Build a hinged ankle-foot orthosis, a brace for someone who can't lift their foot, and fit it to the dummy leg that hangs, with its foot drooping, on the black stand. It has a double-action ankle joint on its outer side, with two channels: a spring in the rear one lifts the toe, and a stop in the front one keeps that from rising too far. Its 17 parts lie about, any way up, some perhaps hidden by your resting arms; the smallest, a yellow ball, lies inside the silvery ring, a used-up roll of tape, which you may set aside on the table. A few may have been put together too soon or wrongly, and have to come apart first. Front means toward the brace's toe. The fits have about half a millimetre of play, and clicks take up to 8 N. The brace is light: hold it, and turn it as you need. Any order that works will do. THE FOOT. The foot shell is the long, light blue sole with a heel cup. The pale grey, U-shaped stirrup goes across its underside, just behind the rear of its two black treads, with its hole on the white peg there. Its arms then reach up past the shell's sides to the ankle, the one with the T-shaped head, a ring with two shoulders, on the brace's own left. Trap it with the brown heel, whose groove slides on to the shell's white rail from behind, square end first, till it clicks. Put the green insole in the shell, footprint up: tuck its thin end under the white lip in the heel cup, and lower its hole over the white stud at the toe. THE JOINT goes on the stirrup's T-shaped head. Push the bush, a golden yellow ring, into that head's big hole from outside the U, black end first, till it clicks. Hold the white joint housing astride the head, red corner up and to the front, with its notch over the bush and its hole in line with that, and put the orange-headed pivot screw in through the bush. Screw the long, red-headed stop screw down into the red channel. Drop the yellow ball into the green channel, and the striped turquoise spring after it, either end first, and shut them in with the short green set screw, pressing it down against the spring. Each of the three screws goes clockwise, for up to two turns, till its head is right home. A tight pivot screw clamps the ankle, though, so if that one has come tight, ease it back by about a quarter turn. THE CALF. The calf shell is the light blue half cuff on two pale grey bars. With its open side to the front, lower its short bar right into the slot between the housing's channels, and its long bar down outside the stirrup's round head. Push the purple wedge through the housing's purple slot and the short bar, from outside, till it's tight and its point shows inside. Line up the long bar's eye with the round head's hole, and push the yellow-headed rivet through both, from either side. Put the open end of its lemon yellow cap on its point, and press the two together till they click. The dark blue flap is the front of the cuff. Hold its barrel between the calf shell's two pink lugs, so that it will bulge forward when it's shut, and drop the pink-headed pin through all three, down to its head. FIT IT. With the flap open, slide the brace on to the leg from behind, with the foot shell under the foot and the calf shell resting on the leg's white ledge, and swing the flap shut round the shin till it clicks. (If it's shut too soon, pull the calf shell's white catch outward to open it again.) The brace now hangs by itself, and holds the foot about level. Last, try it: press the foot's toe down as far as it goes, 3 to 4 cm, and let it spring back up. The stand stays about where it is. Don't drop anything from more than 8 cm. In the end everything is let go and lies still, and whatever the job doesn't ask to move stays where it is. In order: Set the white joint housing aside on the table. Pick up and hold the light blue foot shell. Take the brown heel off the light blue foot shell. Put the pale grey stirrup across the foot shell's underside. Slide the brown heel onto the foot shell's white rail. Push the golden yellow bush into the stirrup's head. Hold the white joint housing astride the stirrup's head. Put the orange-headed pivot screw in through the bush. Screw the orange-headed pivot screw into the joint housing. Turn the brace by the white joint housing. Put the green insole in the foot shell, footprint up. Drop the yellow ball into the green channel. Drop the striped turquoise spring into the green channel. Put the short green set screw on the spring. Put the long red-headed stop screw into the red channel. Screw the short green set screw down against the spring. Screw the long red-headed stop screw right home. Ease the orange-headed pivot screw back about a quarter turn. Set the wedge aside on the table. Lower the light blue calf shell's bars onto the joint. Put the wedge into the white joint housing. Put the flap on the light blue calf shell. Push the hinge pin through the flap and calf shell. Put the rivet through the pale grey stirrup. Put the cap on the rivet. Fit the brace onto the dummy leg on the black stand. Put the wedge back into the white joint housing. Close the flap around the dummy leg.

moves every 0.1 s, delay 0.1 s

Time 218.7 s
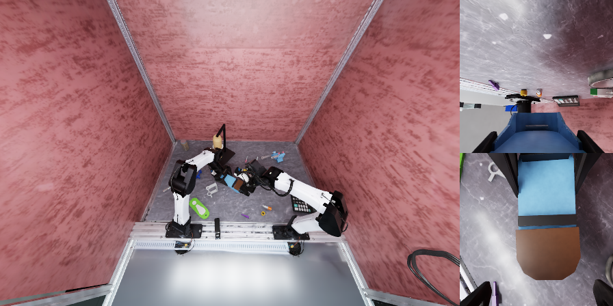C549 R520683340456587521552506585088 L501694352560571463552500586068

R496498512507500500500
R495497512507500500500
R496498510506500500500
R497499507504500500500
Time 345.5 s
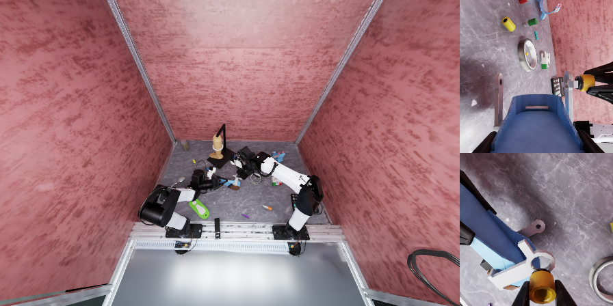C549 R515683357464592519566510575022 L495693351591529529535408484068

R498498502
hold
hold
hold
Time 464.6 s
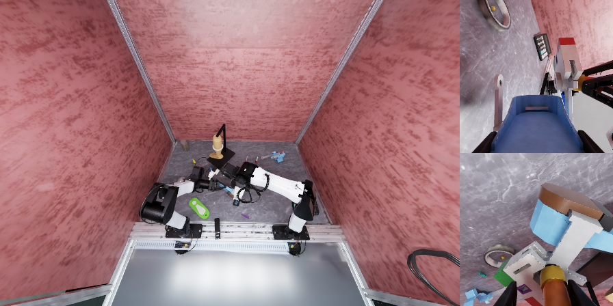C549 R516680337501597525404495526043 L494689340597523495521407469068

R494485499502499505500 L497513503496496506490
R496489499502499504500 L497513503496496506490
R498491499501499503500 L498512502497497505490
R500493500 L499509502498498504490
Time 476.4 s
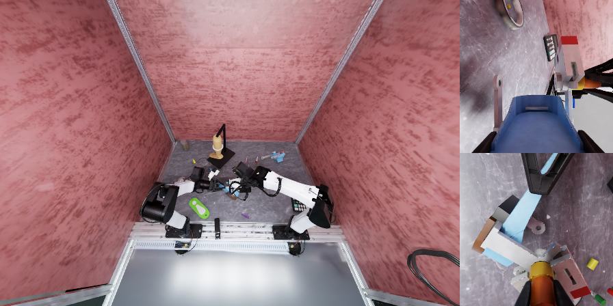C549 R514684340471592527507474596019 L494693341596529497527408473068

R500499499481558519490
R500499499481558519490
R500499499481559519490
R499499499481559519490
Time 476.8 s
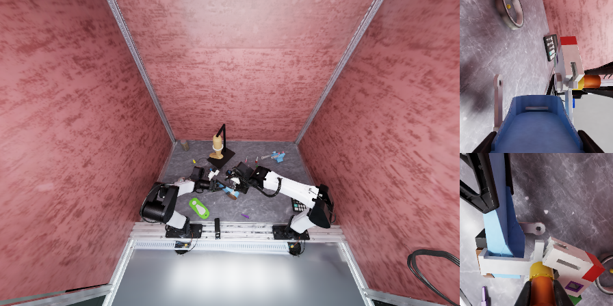C549 R514684340472592528560494580019 L494693341596529497527408473068

R499499499481558519490
R499499499481558519490
R499498499481558519490
R499498499481558519490
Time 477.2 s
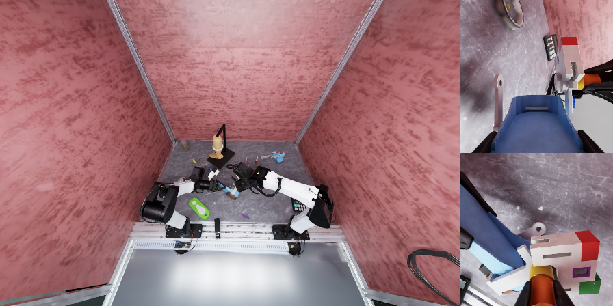C549 R515684340473592529592516536019 L494693341596529497527408473068

R498498500482558519490
R498498500482559519490
R500500500500500500490
R500500500500500500490
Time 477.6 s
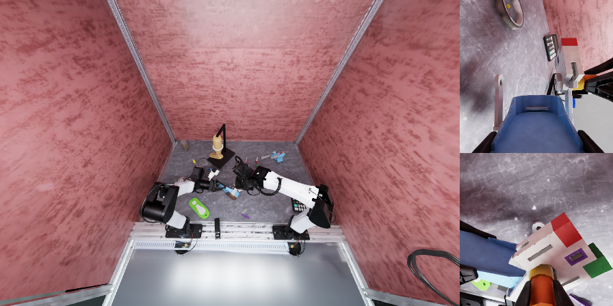C549 R515684339474592529595530492019 L494693341596529497527408472068

R500500500502495499490
R502501499
R502501499
R502501499499501499517
R502501499499501499517
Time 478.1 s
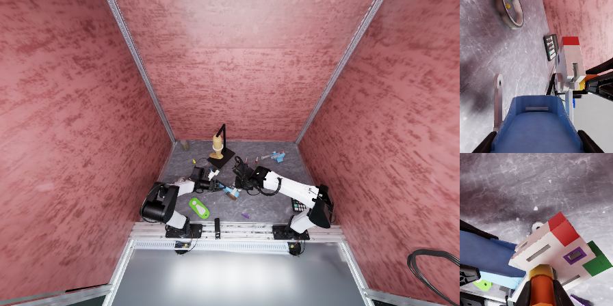C549 R514684340473592529596529497019 L494693341596529497527408472068

R502501499499500499514
hold
hold
hold
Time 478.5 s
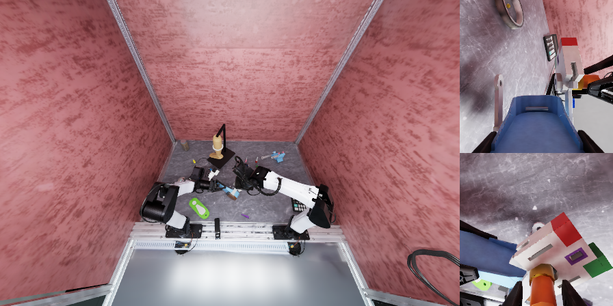C549 R515684339474592529596528497034 L494693341596529497527408473068

hold
hold
R503488497502499501500
R506476493503497501500
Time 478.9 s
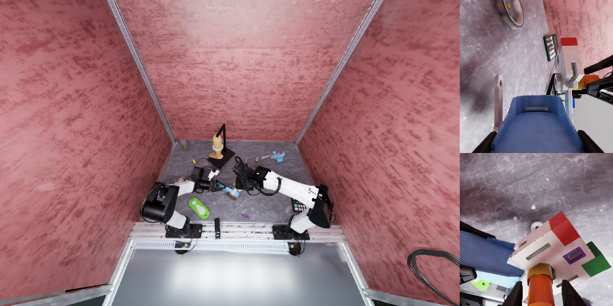C549 R515684339474592528596528496034 L494693341596529497527408473068

R508473495509492502540
R509471500516487504540
R509474505522483505530
R508484508524481504509
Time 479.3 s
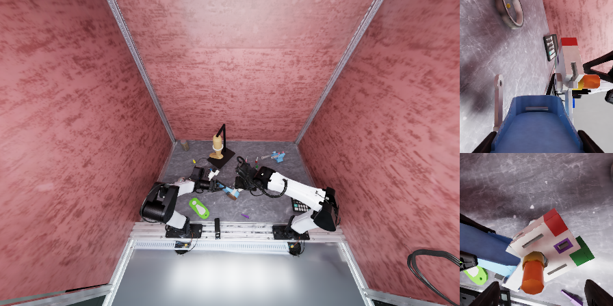C549 R519679338471590534596528506077 L494693341596529497527408473068

R504487511525479504505
R500485513526479505500
R499482514527478507500
R498479515527479508500
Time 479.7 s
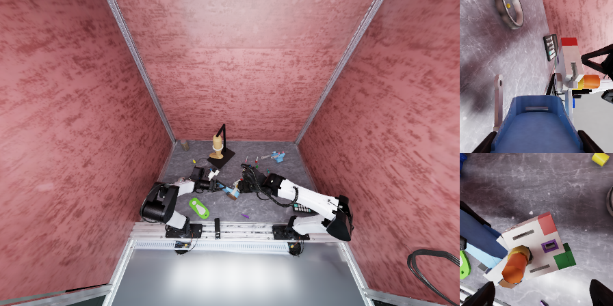C549 R523680338464583543592525530082 L494693341596529497527408473068

R497478515527478508500
R495477514527477508500
R494477511527476508500
R494477510528476509500
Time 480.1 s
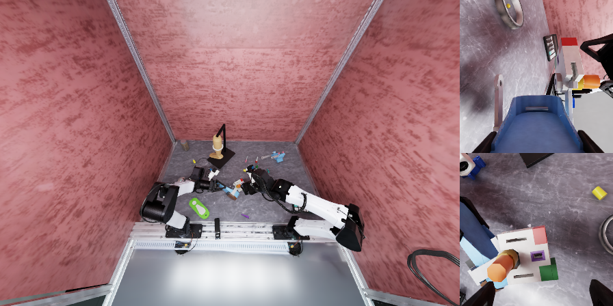C549 R526680342454572551584518551082 L494693341596529497527408473068

R493475509528475509500
R493474509528475509500
R492472508529475509500
R491472506529474509500
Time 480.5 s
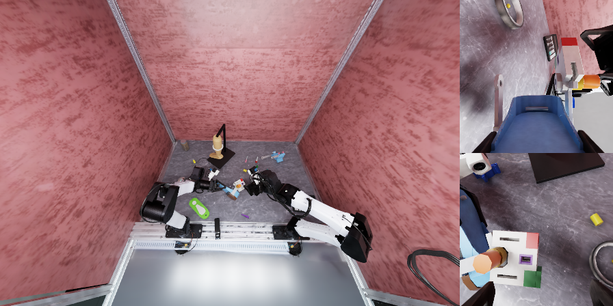C549 R529679345442561555573508568082 L494693341596529497527408473068

R492472504529473509500
R492470504530473509500
R492470502530473509500
R492470500531472509500
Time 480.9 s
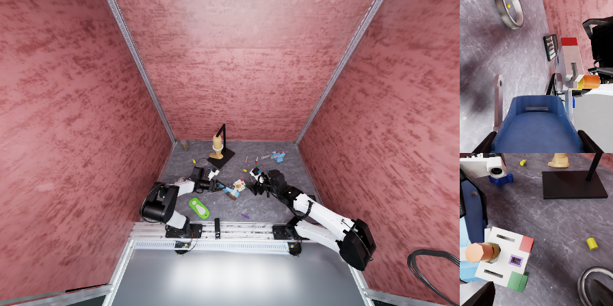C549 R531679347431549553559496581082 L494693341596529497527408473068

R493470499531472509500
R494471499531472509500
R494473497531471508500 L505492509505505501490
R495475496531471507500 L510484519510510502490
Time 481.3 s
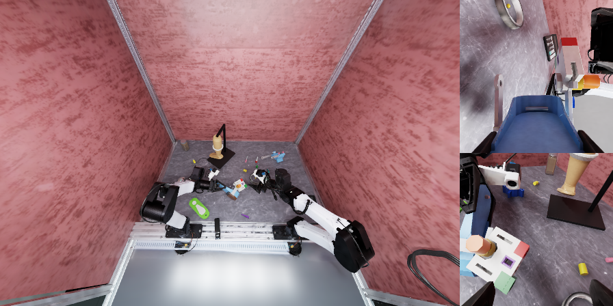C549 R533676350419535547542480588082 L494692341596529496527408472068

R496476494531471507500 L513478528515514504490
R497477493531471507500 L513478527516517505490
R498479492531472506500 L511487519514519506490
R500480491531472506500 L510495513512519507490
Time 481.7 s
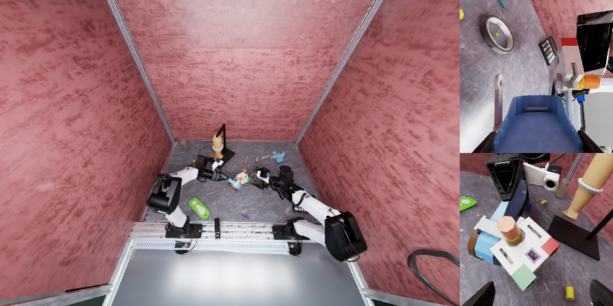C549 R534674351409523535525462589082 L499682356594532489522416450068

R501479491531472506500 L508506505510520507490
R501478492531472506500 L507513501510521506490
R501479494532472506500 L505520498510522506490
R502483494532472506500 L504524497510522505490
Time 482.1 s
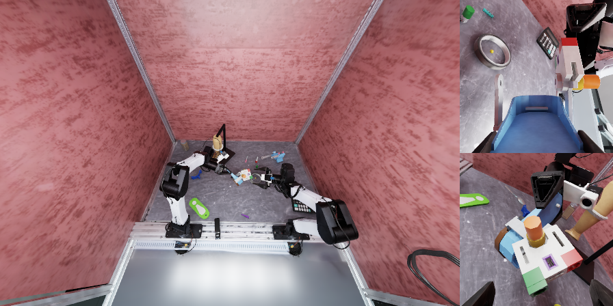C549 R536673352403515519508444582082 L504681363591535477511426433068

R503500493528476506500 L502524494509521505490
R503513491522480505500 L501521491507520505490
R500500500500500500500 L500500500500500500490
R500500500500500500500 L500500500500500500490
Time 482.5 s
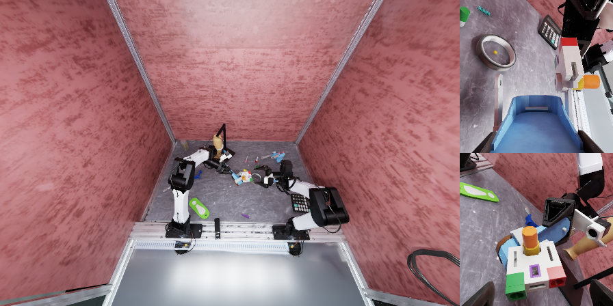C549 R537677352401512507497431572082 L507684367588538470503434425068

R500492500 L497505494496496500490
R500498498 L498496493496499500490
R499498498 L498493493497499500490
R499498498 L497493491496499501490
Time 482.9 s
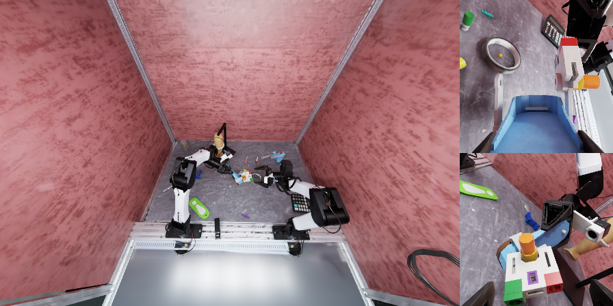C549 R537676353401512509498431572082 L507687367588538472505434425068

R499498498 L497493491495499501490
R499498498 L497493490495500501490
R499498498 L497493490496500501490
R499498497 L497494491496500500490
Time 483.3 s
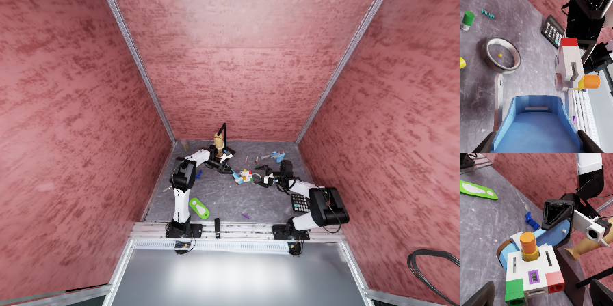C549 R537676353401512509498431572082 L507686366588538472506433426068

R499498497 L498496494
R499498497 L499499497
R499498497
R500499498
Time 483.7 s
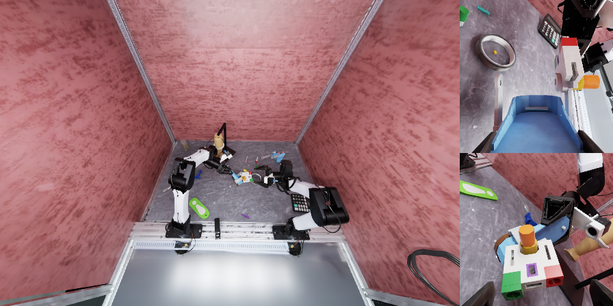C549 R537676353401512509498430572082 L506685365588538471506431428068

hold
hold
hold
hold
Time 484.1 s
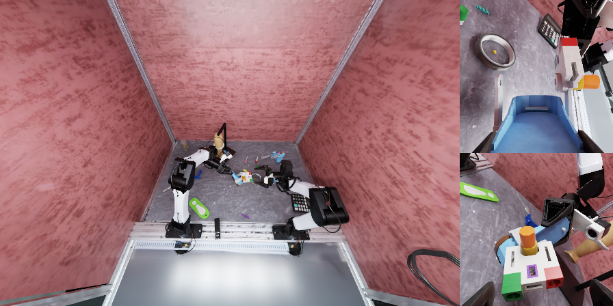C549 R537675352401511508498430572082 L506685365588538471506431428068

hold
hold
hold
hold
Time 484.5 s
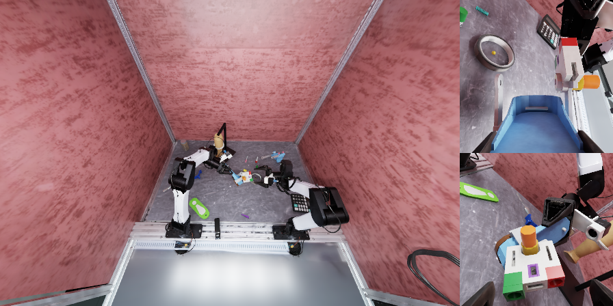C549 R537675352401511508498430572082 L506685365588537471506431428068

L500502501
L494493494503503500490
L488483488506506499490
R499493489503499499500 L484473481508508498490
R498485478507497498500 L483464477511510498490
R499475464513496497500 L483458473513512497490
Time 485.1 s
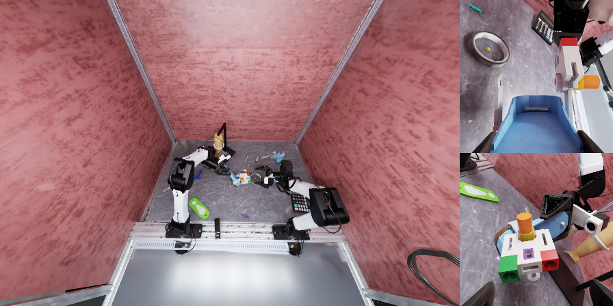C549 R537674351401511508497428570082 L502682361587536468500434425068

R499471456515495496500 L483455470513513498490
R499479456513495496500 L493466469511512499490
R499490462509496495500 L501478470508510501490
R500498470506497495500 L507489472505509502490
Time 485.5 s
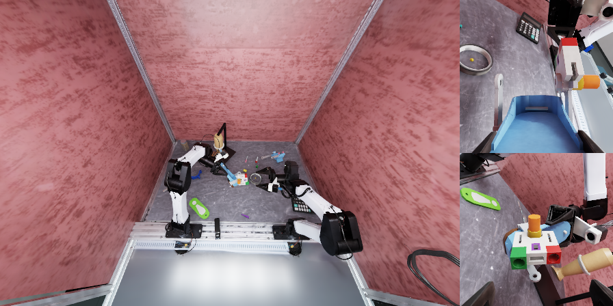C549 R536663337401512504492416554082 L499671356587535465489445417068

R500501478504498496500 L508496475503508503490
R500508488503500496500 L509502479500506504490
R499512495501501497500 L508504484500503504490
R499516499 L508504488501502504490
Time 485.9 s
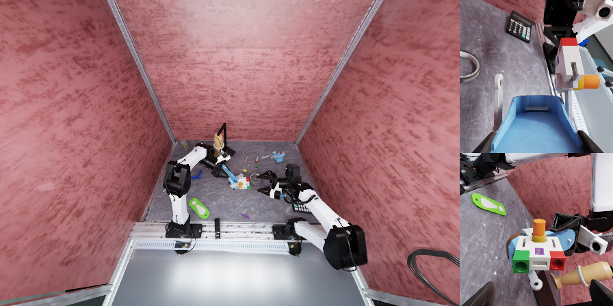C549 R536663332401514502489414550082 L502670350585535461484446417068

R499516500 L509503491501501504490
R499513502 L509502493501501504490
R499513503 L509503493500501504490
R499513503 L508503493500501503490
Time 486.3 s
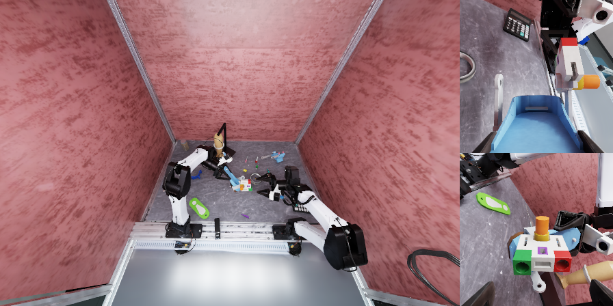C549 R536666331401515502488415551082 L505671348585536461484447417068

R499511503 L507502494500501503490
R499507503 L504500495501500503490
R499505503 L503498496
R499505503 L502497496
